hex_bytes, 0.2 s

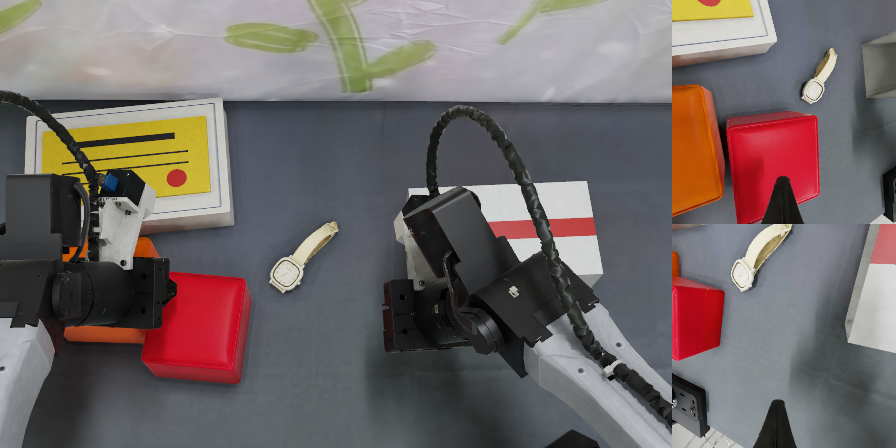R 61 839 242, -41 90 16, 91 39 15, 0. L -172 825 272, 42 85 31, 91 -39 -16, 0. Camera 954, 0 92 39, 100 0 0

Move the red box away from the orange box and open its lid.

7B373583D81380F81FFFF79A7677A57D77E883EFFF
